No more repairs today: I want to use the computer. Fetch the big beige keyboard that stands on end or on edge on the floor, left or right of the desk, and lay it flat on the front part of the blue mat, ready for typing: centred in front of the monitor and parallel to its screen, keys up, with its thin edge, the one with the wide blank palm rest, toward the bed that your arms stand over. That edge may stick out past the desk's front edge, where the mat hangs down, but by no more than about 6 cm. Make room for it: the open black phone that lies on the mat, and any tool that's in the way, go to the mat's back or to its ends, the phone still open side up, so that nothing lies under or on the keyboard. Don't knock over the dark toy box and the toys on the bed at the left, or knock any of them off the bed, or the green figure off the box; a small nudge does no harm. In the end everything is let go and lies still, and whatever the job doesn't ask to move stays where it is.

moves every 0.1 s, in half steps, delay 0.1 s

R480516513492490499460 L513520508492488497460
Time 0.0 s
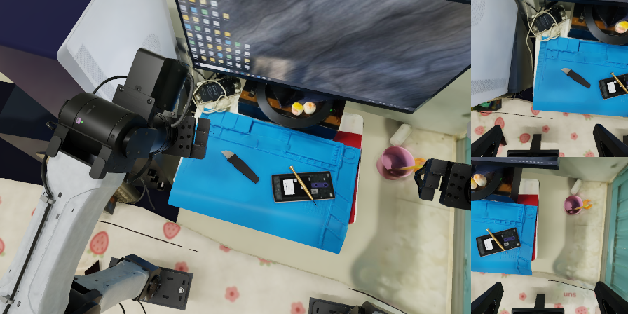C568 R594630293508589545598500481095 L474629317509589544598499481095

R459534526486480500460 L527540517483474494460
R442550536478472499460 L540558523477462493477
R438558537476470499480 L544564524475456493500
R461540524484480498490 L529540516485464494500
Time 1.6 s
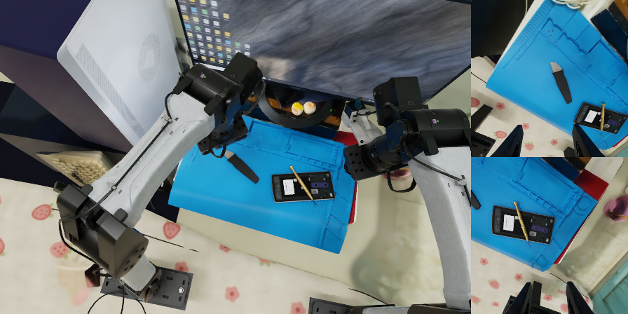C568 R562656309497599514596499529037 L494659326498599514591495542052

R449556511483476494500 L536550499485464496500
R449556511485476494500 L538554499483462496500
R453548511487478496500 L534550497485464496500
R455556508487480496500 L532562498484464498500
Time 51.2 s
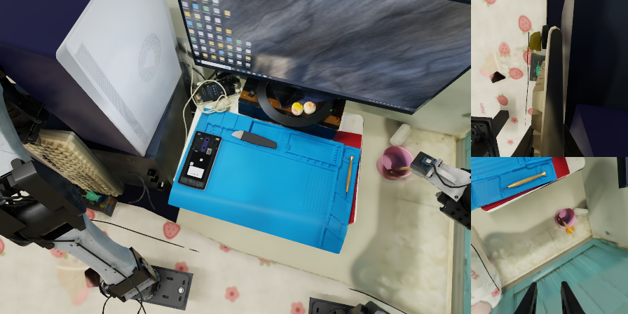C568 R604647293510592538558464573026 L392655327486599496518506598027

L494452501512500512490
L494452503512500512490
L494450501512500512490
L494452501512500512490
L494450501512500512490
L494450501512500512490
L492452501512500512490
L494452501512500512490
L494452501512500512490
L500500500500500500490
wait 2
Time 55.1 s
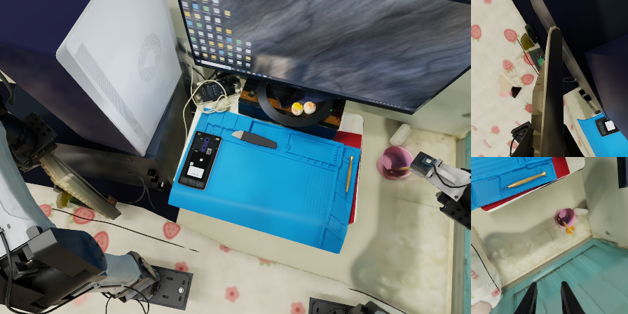C568 R604647293510592538558464573026 L404646311486598511573502568027

L528460456505558520490
L530464457505558520490
L529464460507558519490
L529466464507560519490
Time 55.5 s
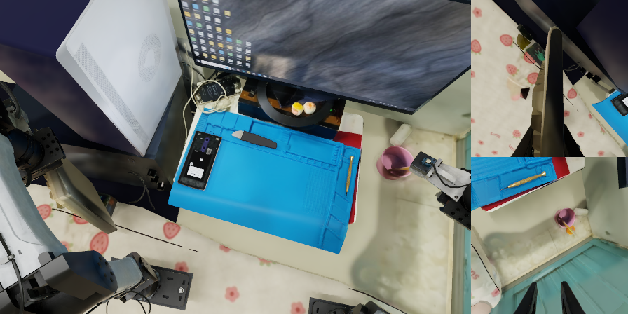C568 R604647293510592538558464573026 L409646305487598512589506546027

L530468466507560519490
L530472468506562517490
L530476470508560517490
L530478470508560517490
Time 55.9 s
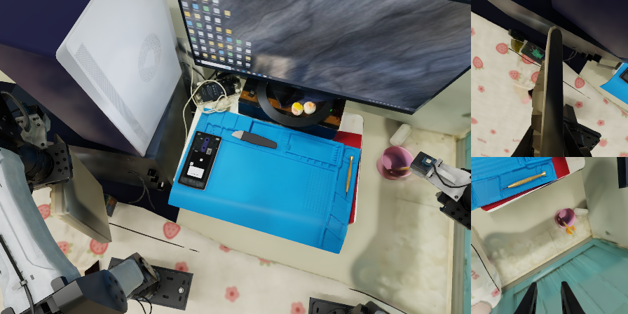C568 R604647293510592538558464573026 L415646300489598514598508519027

L530480472508560517490
L531480476510560517490
L529484478510560515490
L529488478508560515490
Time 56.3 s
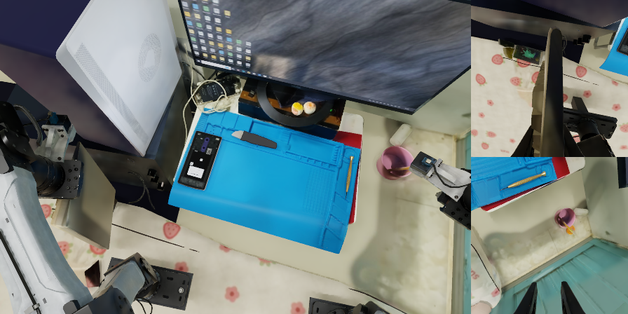C568 R604647293510592538558464573026 L421648296492598516599509491027

L529492476508560513490
L529494476506560513490
L526498472504560512490
L524502470502560512490
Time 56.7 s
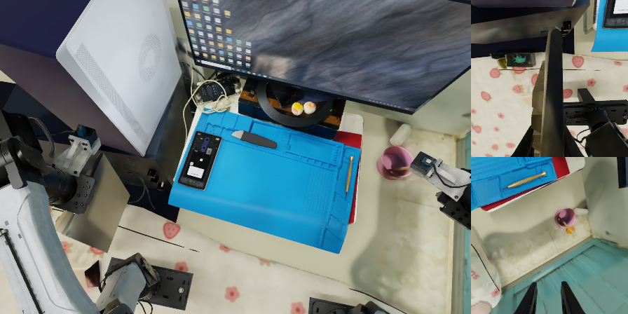C568 R604647293510592538558464573026 L426651293496599515593509463027

L520506469499558510490
L517508465497558510490
L513508466496558513490
L511510464494560513490
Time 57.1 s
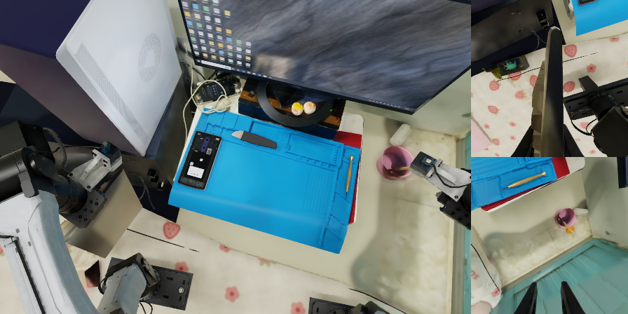C568 R604647293510592538558464573026 L430656288500599510579507439027

L509508464494558515490
L507508463492558515490
L505506465492558515490
L505506467492558513490
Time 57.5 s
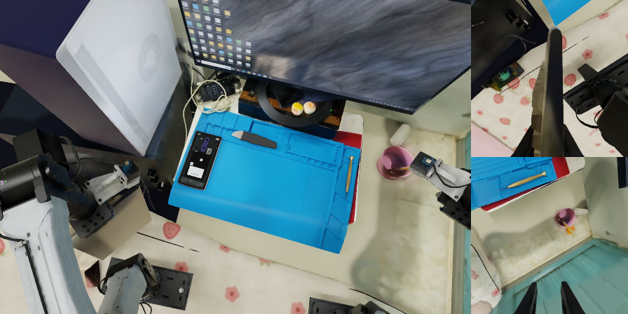C568 R604647293510592538558464573026 L433660285500600505558504419027

L510504470493556511490
L516504471493556509490
L527500478497556506490
L536498481497556505490
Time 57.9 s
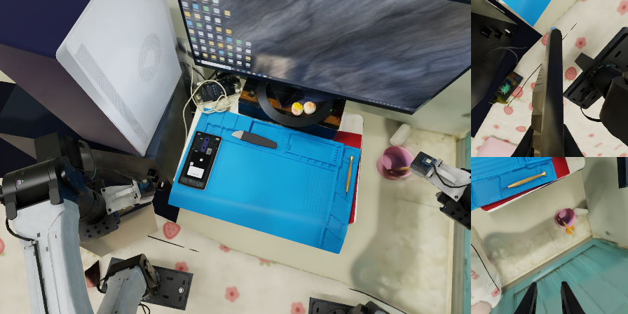C568 R604647293510592538558464573026 L437663283501600500533500406027

L548494485500554500490
L557492488503552495490
L569488486505548489490
L579486485504544485490
